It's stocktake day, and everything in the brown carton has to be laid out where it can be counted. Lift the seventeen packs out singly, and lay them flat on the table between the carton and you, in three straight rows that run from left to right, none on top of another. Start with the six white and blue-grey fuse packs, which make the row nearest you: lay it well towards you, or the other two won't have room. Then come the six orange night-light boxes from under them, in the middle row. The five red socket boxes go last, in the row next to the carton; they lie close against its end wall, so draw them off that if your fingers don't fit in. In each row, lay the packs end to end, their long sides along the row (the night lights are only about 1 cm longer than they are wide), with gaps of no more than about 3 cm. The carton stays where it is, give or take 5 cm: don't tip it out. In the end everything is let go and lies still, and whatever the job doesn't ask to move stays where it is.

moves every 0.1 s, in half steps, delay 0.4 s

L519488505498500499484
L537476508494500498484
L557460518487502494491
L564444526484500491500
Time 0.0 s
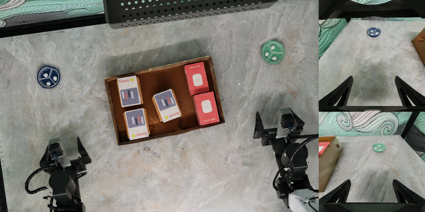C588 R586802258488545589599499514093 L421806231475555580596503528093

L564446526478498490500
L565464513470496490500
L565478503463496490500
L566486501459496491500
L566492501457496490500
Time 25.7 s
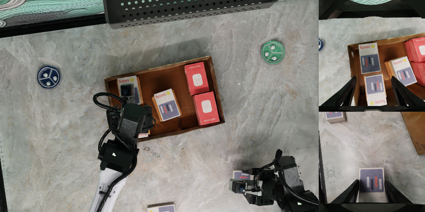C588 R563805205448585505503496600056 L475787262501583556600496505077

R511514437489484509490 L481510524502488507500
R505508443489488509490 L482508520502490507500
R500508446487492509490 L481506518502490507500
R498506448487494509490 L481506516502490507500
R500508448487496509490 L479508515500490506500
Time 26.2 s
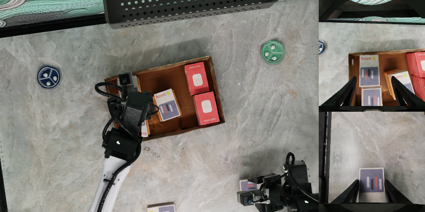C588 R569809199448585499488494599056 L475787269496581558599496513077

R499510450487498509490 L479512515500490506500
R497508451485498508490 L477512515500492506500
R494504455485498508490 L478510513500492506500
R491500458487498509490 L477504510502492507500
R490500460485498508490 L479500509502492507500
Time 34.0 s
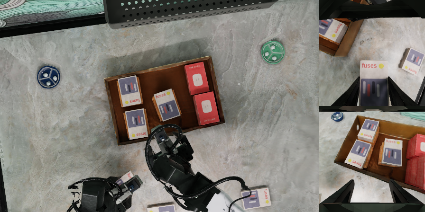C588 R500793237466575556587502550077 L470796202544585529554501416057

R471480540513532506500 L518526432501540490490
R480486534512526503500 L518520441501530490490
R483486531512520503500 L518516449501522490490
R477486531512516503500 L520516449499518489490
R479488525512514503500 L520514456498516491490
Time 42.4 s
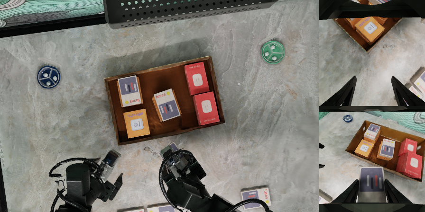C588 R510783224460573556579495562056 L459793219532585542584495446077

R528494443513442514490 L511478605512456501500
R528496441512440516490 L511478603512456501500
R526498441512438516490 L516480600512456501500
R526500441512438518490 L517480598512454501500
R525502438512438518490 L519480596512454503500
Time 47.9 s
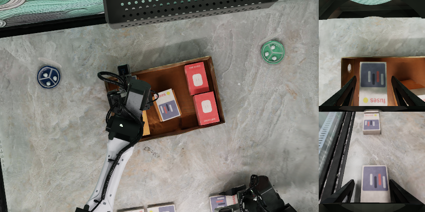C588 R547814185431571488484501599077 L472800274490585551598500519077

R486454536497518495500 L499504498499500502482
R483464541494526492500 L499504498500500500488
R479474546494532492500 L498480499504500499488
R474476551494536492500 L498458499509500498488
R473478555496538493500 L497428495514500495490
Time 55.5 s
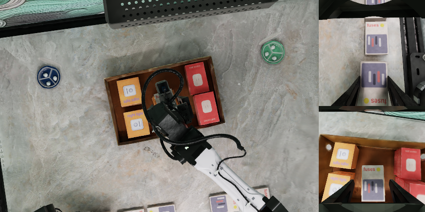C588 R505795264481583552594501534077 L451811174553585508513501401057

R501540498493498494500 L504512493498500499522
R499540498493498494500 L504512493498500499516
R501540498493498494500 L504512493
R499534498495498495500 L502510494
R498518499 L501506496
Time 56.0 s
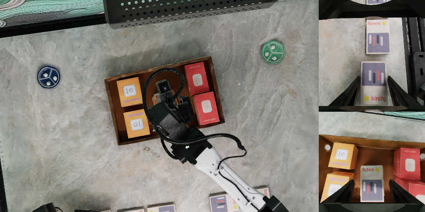C588 R505796265481584552594501533077 L451812174553585508513502401069

L499504498
R498496499
R498496499 L503488505
L508474510499496502500
R498496499500500500467 L515466529499486504500
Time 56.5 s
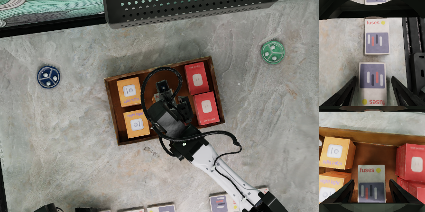C588 R505801264483586549594499534077 L451814174553584508513501401077

R500496500500500500467 L520460549498478506500
R498496499500500500482 L523462560496466505510
R500496500500500500488 L520464570496456505510
R498474499503500505488 L517466575498450506506
R498452499506500508488 L513466582500448508500
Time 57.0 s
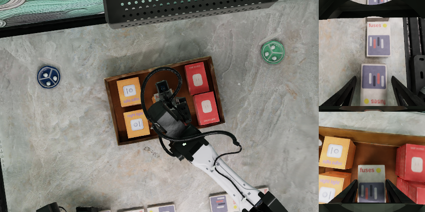C588 R505801264483586549594499534059 L453811175551585508515501401077

R498422493511500511490 L509468581502450509500
R499394489516500517490 L504470578501452511500
R501380488518500519490 L500476568503458511500
R505376474519502520490 L501476573503458513500
R507388458518502519490 L503472580503456513500
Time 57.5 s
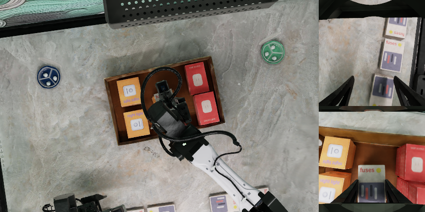C588 R505801264483586549594499534056 L459806185547587514534497406087

R513420437513500514490 L504468590503452513500
R511438428510500509490 L505464595505450514500
R513456429509490506490 L505466595505450512500
R515466429507482504490 L508464593505448512500
R517474430507470504490 L508464593505448512500
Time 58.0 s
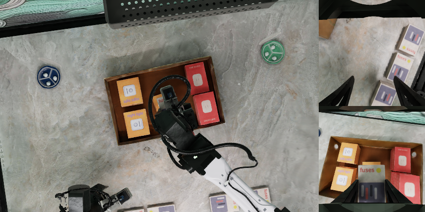C588 R508787259478582553594503535056 L462804193540590519554493416087

R509476428507460504490 L510464594507450512500
R503476426507452504490 L508464593508450510500
R498480425507448504490 L508464591506450508500
R498484425507446506490 L509464589507450506500
R498488423507446506490 L509464588507450506500
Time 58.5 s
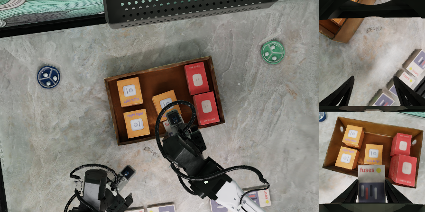C588 R513787243475584548589500545056 L466800205529593522574493433087

R498490423509444506490 L511466582505452505500
R496490422510444509490 L511468582505452505500
R496492422510444509490 L511470580505452505500
R496494422509444511490 L511470580505452505500
R494496422509444513490 L511472580505452505500
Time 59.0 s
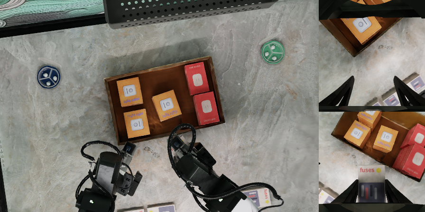C588 R517790227466586537572498570056 L469796219521594527589493455087

R497498420509444513490 L511474580505452505500
R497500420508444515490 L510480577503452505500
R495500420508444517490 L509484575503452505500
R495502420506444516490 L507496572498454508500
R495504418506444516490 L504508568495454509500
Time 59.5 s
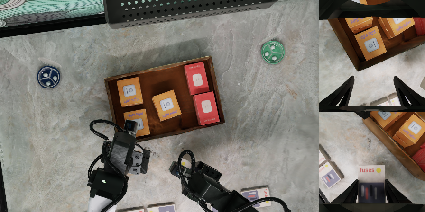C588 R521795212457587525545497589056 L474792232514595528598491480087

R493506419506444516490 L501524556493462511500
R493508426504448518490 L495532540492470512500
R490500444504460518490 L491522526496480514500
R485502457504468518490 L490512522501486513500
R483502464504474516490 L492502521503492511500
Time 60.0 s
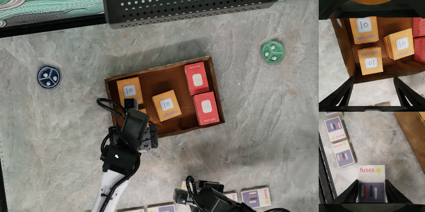C588 R523801197450586510514497599056 L478793244507596526599491507087

R482506468502478515490 L494500523506494510500
R483504472502480515490 L494502523506496510500
R483502479501484513490 L492502521506498510500
R484502483501488513490 L492498521508498510500
R483504487499492510490 L494494521508498508500
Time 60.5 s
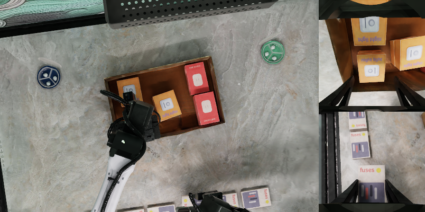C588 R524806187448585499493497600056 L479799246503598519598494517087

R485508486499494510490 L494490521510498509500
R485508488499494510490 L494492521510498509500
R485506488499496510490 L492492521508500508500
R486500492498496508490 L495494519508500508500
R486494492498496508490 L496496514505500505500
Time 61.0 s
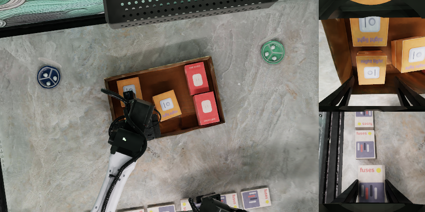C588 R523808185446584497487496599056 L479800246502598518598495518087

R487492494498498508490 L498498506
R487488494499498510490 L499500504
R487488494499498510490
R487490494499498510490
R491490494498498508490
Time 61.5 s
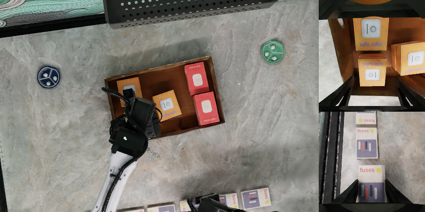C588 R523811184446584496486496599056 L478799249498598521598498519087

R493492494498498506490
R497492497
R499494498
hold
hold
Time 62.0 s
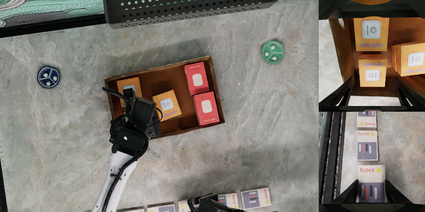C588 R522810184444583496485495599056 L478799249498598521598498519087

hold
hold
R497516497496502493490 L501518498496502501500
R493532494491502487490 L499536498491502502500
R495538495490502485490 L497542495489502501500
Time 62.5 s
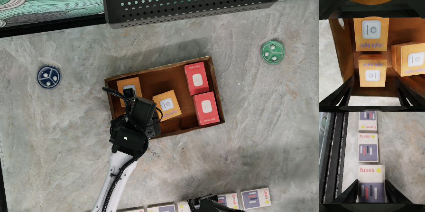C588 R521809183443582495485495599057 L478799249498598521598498519087

R494532498494502486490 L498540493489502501500
R489510503497502495490 L500522494494502500500
R489506503 L501508496
R489506503501500498522 L501502496
R489506503501500498522 L501502496
R491504504501500498516 L499502496
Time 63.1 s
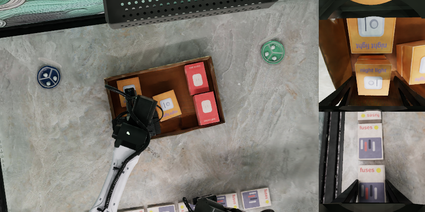C588 R522815182448585492486501599057 L478805248496599516598501518087

R494500507 L499502498
R496496507 L501502496
R501500504 L501502496
R503502503 L501502496
R505504504
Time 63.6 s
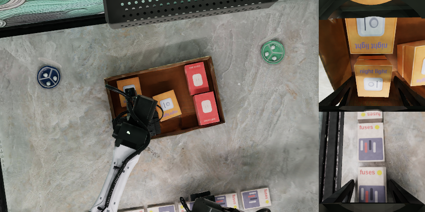C588 R521816181449586491485502599077 L478806248496599516598501518087

R510486501502504499500
R516470500504506499500
R516454511504518501500 L499502498500500500462
R513444520504528501500 L499502498500500500462
R512448532501534498513 L499502498500500500480
R514454539499538496513 L499502498500500500488
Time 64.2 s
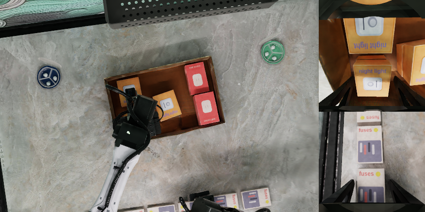C588 R521815182449585492486501599077 L478806248497599516599500517087

R517462544500540494507 L500480500504500499488
R520464549499544496500 L501456502511500497488
R519468551499542496500 L501426504518506495490
R517470550499540496500 L500398506523510492490
R514476541501532498500 L504390509525510490490
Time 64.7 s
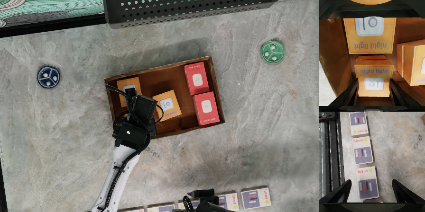C588 R521805186446584501501499600090 L478806248497599516599501517062

R513478543501532498500 L502386507528522489490
R515482550501536496500 L500392500526534488490
R515480560501540496500 L493400488523544490490
R514482564501542498500 L487402480523548490490
R516488564501542496500 L479422463519552493490
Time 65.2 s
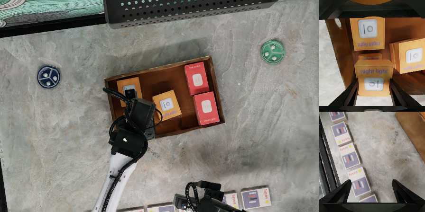C588 R523799194448585512524500597090 L478797248500597523599497513062

R518490563501542496500 L476440452514554495490
R516488564501542496500 L474462443508556500490
R516488564501542498500 L475478441503556503490
R516486564501544498500 L476490437500556506490
R516484564501544498500 L474494435500556508490
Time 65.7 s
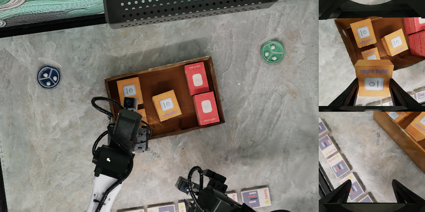C588 R524795205452585523545501589090 L475784243511595529599492487062

R516482562501544496500 L472494434502556509490
R516482562501544496500 L470494434502556509490
R515486560501538496500 L470498436504556509490
R514492556501532496500 L472502436504556509490
R509502542501522496500 L472508436504556509490
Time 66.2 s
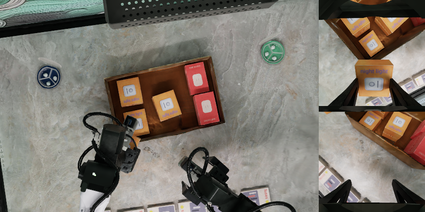C588 R525792216459585534566501575090 L469786232515597520590495456062

R504510530502514494500 L471512440506556508490
R505510518502510494500 L470516442509556506490
R506504514503506497500 L471520447511556505490
R508496510504506499500 L475522454512556501490
R508494510504504499500 L478526459515556500490
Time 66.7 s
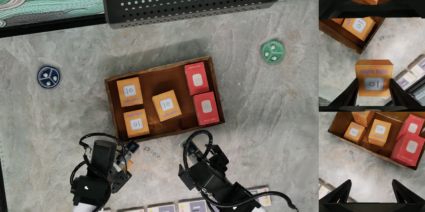C588 R525790226466585540578502562090 L463791218514598511570499429062

R508494510504504499500 L481530464513556497490
R508494510504504499500 L486530467514554495490
R506494508 L494516484514544495490
R503494505 L498512491512536493490
R501494504 L503510497512528493490
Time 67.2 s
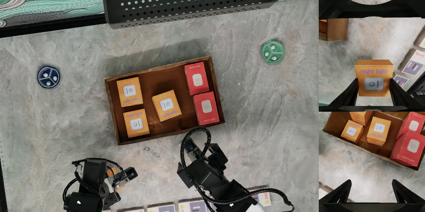C588 R524792226468586540579501561090 L458800205512599506544500410062

R499496502 L502512492510522492490
R499496502 L502508492510518492490
R499496502 L503502497510514492490
R498496499 L504498501508510492490
R498496499 L506498502508506494490
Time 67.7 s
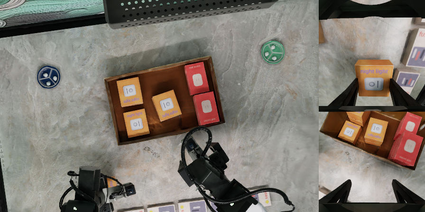C588 R525792227470586542580499559090 L455807199514599505521502402062

R498496499 L506500500506504493490
L507502498506502493490
L507500498506502493490
L508494502506500493490
L507490506506500493490
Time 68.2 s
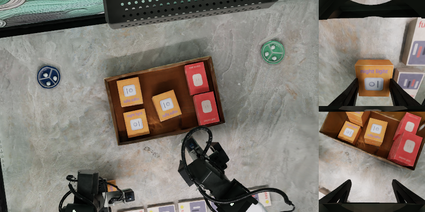C588 R525792228470585542581499559090 L455810196515599505513503401062

L506488508506500493490
L507488506506500493490
L507488506506498493490
L507488504504498493490
L507490504504498495490
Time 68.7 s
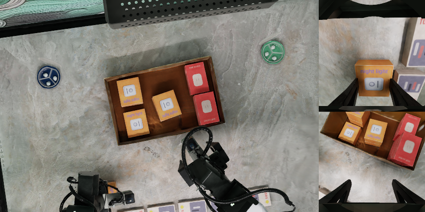C588 R525791228469585542581500559090 L455812195515599505512503401062

L506494502
L503496503
L501496502
hold
hold
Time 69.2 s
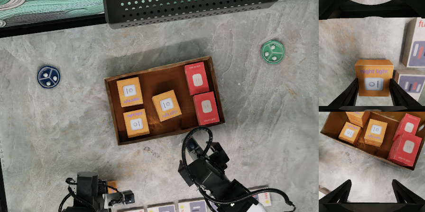C588 R525791228469585542581500559090 L455811196517598507512505401062

L499498502
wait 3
L499504496494500500490
L499510489485500500490
L499516489485500500490
L498520491487500501490
L498516491492500500522
L500512494494500500522
L500510494496500501516
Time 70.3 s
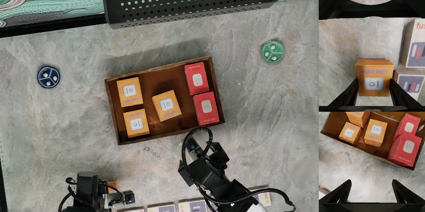C588 R525791228469585542581500559090 L456811196517598506512504401062

L500510494
L500510494
L500510494
L505484489
L510458486500500500500
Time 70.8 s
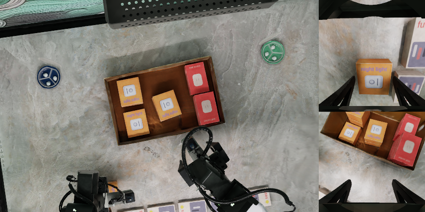C588 R525791228469585542581500559090 L455812195517598503512501401083

L519424493502492499500
L526398505503484497500
L529410529500468494500
L528434541496456491500
L526460551492450490500
L525472561492446490500
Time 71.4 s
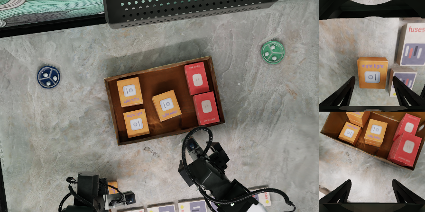C588 R525791228469585542581500559090 L457806195518598505515502401083

L524476573497446489500
L524476579501444488500
L525480583505444489500
L527480592507444489500
L526482596509444490500
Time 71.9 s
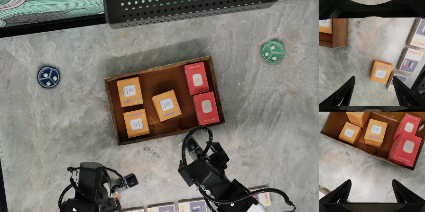C588 R525791228469585542581500559090 L460795206520597510541501409083

L525482600511444491500
L522484601515442492500
L520484603515442492500
L515484606516442494500
L514484609518442495500
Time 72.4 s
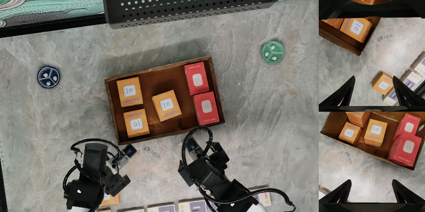C588 R525791228469585542581500559090 L464792221522596517569497428083

L514484609519442497500
L514484608521440498500
L512484609521440498500
L511484611523440498500
L509484612523440500500
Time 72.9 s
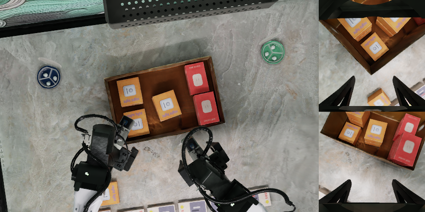C588 R525791228469585542581500559090 L467791237520594529589495455083

L507486610525438501500
L506490607522440504500
L504494599519444505500
L500494577517456507500
L494508552508468508500
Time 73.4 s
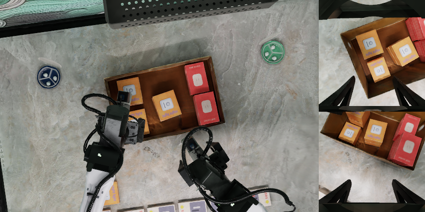C588 R525791228469585542581500559090 L471791254511590541599494486083

L489516539504478509500
L490518537502484509500
L492520531501488511500
L492514523501492511500
L491510518502494509500
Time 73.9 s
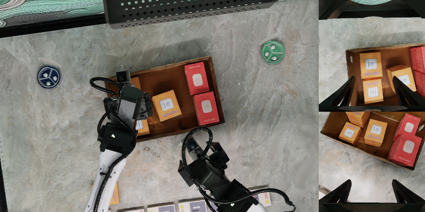C588 R525791228469585542581500559090 L473792268500587549599493512083

L490510514502496509500
L489512516502496509500
L491516516501496511500
L491518516499496510500
L490512514502496509500
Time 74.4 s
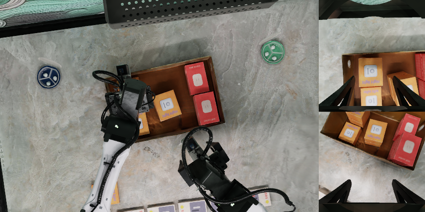C588 R525791228469585542581500559090 L473796272497588547599494516083

L488504513502496509500
L489498511504496509500
L491498512504496509500
L491500510504496509500
L489500509504496509500
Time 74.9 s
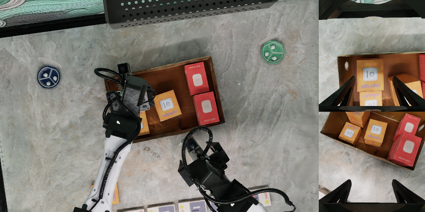C588 R525791228469585542581500559090 L474799273497589545599495516083

L490502508504496507500
L494500507503498505500
L496498505
L501500504
L503498503
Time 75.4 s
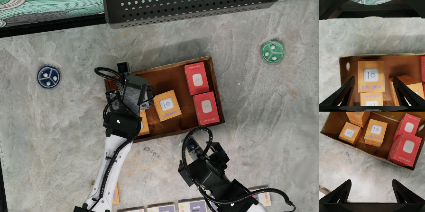C588 R525791228469585542581500559090 L473799273494589545598497517083

L503498503
L503498503
L503498503
hold
hold
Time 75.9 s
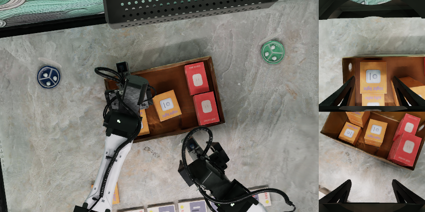C588 R525791228469585542581500559090 L472799274492589546598499518083

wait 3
L503518497496500499500
L502536494494500500500
L502544494491500502500
L500546492489500501500
L501532490491500502500
L500516492
L502504494
L502500494
L502500494
